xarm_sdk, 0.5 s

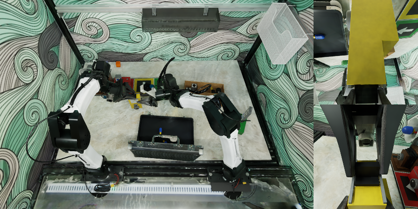R 350 136 150, -4 97 -24, 99 7 12, 34. L 344 165 191, 15 -71 -68, 99 7 14, 25. Camera -136 26 888, 52 2 -85, 1 -100 -2
right.set_servo_cartesian([350.3, 135.6, 149.5, 153.4, -74.5, 120.1])
right.set_gripper_position(321)
left.set_servo_cartesian([343.5, 165.0, 191.4, 168.2, 45.7, 85.3])
left.set_gripper_position(236)

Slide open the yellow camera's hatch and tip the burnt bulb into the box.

right.set_servo_cartesian([350.4, 123.7, 150.8, 153.1, -74.5, 120.4])
right.set_gripper_position(168)
left.set_servo_cartesian([343.3, 181.2, 191.5, 168.9, 45.7, 85.8])
left.set_gripper_position(0)
